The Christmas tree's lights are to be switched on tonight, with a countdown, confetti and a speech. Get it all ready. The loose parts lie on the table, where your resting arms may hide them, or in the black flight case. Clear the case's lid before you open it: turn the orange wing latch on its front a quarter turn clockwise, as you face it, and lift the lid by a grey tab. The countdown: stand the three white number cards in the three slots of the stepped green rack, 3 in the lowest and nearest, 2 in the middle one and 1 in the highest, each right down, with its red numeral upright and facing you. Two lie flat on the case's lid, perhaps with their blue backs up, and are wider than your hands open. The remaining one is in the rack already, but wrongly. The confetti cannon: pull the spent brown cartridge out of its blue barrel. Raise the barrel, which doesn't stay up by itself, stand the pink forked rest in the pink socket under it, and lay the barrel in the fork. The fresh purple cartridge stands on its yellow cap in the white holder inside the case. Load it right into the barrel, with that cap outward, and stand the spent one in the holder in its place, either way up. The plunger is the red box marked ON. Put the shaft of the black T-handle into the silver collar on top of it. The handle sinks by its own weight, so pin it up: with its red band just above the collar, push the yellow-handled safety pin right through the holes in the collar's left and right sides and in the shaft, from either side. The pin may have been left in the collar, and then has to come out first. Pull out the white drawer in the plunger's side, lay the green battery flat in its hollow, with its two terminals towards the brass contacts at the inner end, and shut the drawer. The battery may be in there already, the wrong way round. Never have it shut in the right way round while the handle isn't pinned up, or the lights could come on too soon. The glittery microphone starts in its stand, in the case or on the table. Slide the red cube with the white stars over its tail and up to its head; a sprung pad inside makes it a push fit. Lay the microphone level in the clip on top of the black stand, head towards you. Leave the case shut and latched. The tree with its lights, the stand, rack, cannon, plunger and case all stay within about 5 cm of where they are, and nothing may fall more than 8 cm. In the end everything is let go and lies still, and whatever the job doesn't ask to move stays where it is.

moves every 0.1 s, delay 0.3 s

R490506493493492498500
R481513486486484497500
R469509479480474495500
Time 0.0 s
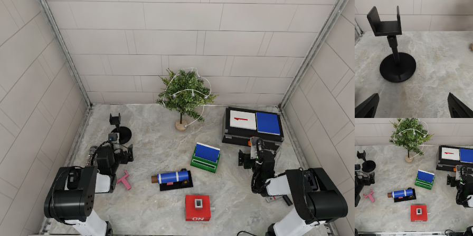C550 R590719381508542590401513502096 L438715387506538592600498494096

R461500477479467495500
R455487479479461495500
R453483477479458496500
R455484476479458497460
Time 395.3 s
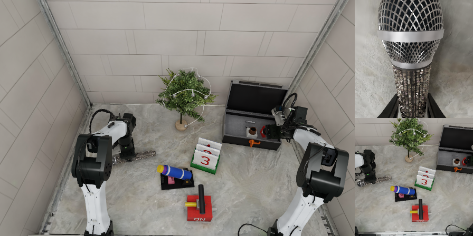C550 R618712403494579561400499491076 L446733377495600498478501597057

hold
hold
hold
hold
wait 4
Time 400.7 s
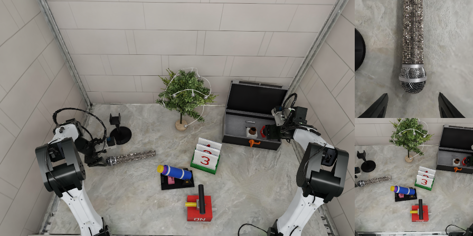C550 R618712402494579561400499491076 L422724373544589510523499403070

hold
hold
hold
R499508506 L502507503501499501500
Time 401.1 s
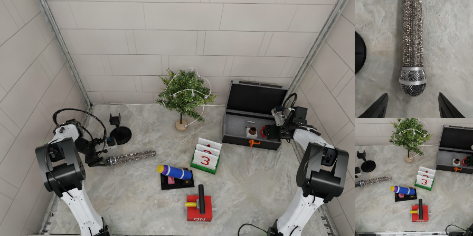C550 R618712402494579561400499491076 L422724374545589511523500403070

R498518512 L504515506502498501500
R498523516 L507520506
R498524518 L509522506
R498515518 L508518506
R499506519503500499500 L506516504499499500500
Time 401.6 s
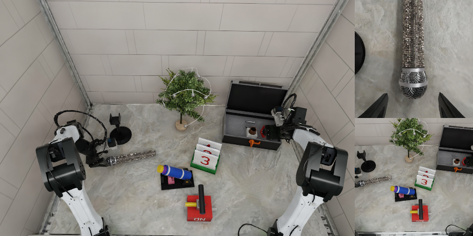C550 R618716404493580560400498491076 L423727374544589512523502403070

R501498518504501498500 L505513503
R502494515504501498500 L505512501
R502494512503501498500 L504509500
R502494511503501498500 L503507499
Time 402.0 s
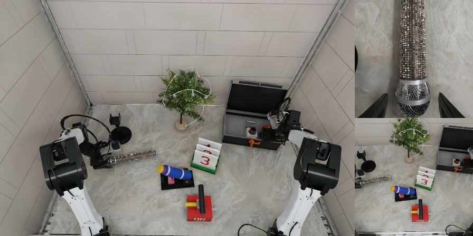C550 R617723406492581559401497491076 L425731375544589512522503403070

R503494510503501498500 L501504500
R502494510503501498500 L501504500
R502495509 L501504499497498499500
R501496506 L501504499498498499500
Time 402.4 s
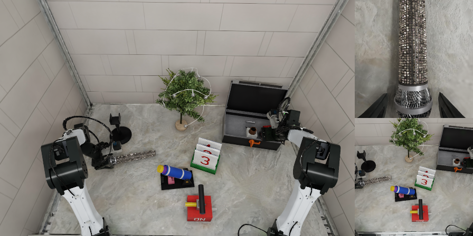C550 R617722407492580559400497491076 L426733375544589513522503402070

R501499503 L501503499
hold
hold
hold
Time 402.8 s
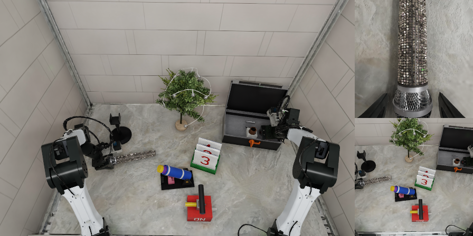C550 R618721409494579561400499491076 L426733375544589512523501403070

hold
R500500499500500500460 L501500500500500500460
R500500499500500500460 L501500500500501500460
R500500499500500501478 L500500500500501500476
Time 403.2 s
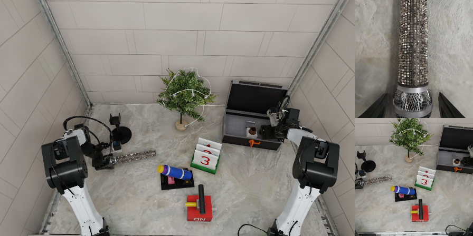C550 R618721409494579561400499491076 L426733375544589512524501403070

R500500499500500501485 L500500500500500500486
R500500499500500501485 L500500500500500500486
R500500499500500500485 L500500500500500500487
R499496498499500501490 L501495498499500500490
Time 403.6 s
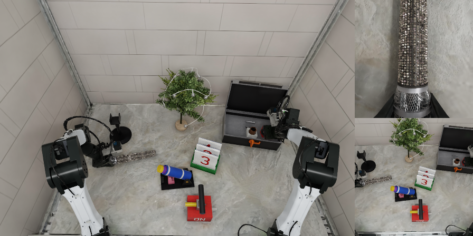C550 R618721409494579561400499491052 L426734375544589512524501403044

R499493496498500501490 L501490496498500500490
R499485495 L502482495
R498477495497500501490 L502474495497500499490
R499466497500499500490 L502463497
R499456500502498499490 L501454500501500499490
R487447495506491495490 L513444496501500495490
R475439491510484491490 L525436493501500490490
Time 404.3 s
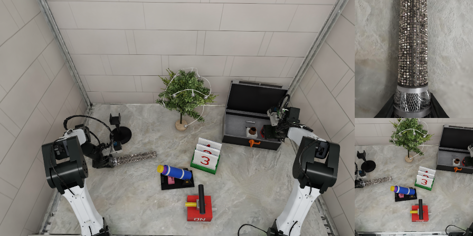C550 R618719409493581559400498492052 L427731373546589508524496403044

R455435484515475485490 L540430487501500484490
R438438479519467481490 L551427482500500480490
R429452473520463479490 L549431481500499480490
R428460474521462478490 L542435482500499482490
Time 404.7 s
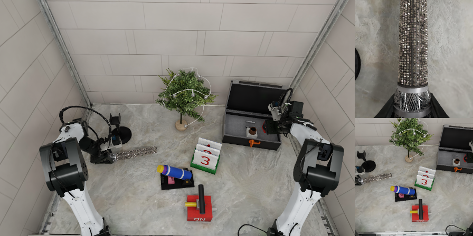C550 R614705408493577564402506483052 L431719372550586507522495403044

R432465474523463477490 L530447487501499487490
R433467475525464477490 L521457491502499491490
R433467475527464477490 L513468494503499494490
R434468476529464478490 L509475497503499496490
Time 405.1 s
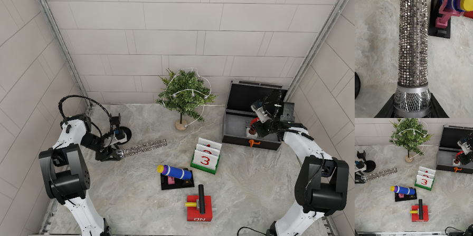C550 R591695400482568571418529451052 L444704367563578505520490403044

R435469478530465478490 L506478499503499497490
R436471478531466479490 L505480500503499498490
R435471479532466480490 L504480500504499498490
R436471480534467481490 L504481500504499498490
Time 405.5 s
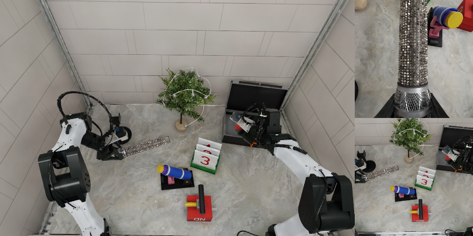C550 R569690393468558575449556435052 L446701366565576504520488403044

R436471481535468482490 L503483500504499498490
R435471482537469483490 L502488500503499499490
R434472483538470484490 L501495500
R432475484538471484490
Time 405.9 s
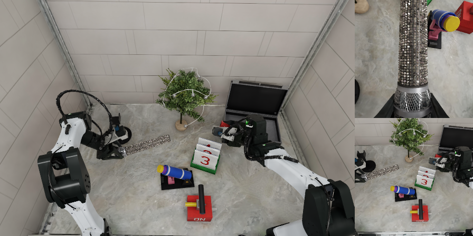C550 R548686388452546574484579441052 L447697366566575506520490403044

R434486487534475486490
R435494489530479487490
R445495492523486492490
R455491495518491496490
